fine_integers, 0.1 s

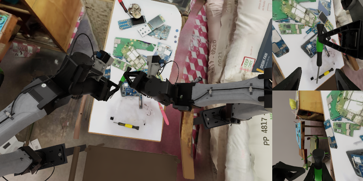R 225 -20 153, 69 60 -40, -18 -39 -90, 13. L 197 45 183, 10 -63 -77, -69 -60 40, 61. Camera 10 2 829, 22 -6 -97, -23 -97 1
22526,-2010,15326,-19299,6752,-6630,1308,19671,4488,18272,23419,-8947,4469,6058

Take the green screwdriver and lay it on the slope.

22510,-2087,14927,-19420,6751,-6824,0,19662,4484,18273,23419,-8939,4463,5988
